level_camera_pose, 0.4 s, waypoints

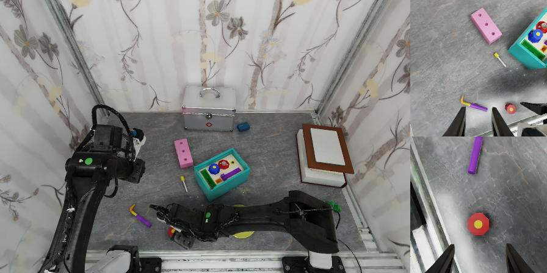R -88 818 240, -46 87 19, 38 0 92, 61. L -212 618 368, 17 86 49, 95 -1 -32, 31. Camera 881, 0 78 63, 100 0 0
R478704310454587519538500592061 L447654342517586549595499468031

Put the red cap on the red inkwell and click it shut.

R473712312454587519537500593062 L447654342517586549595500468030
